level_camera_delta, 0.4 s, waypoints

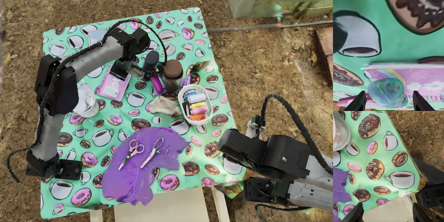R 214 671 97, -1 97 23, 92 9 -38, 67. L -196 784 452, -31 93 19, -39 6 -92, 63. Camera 810, -1 94 33, 100 1 0

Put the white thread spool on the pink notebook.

R500500500500500500501 L513441470503495490497
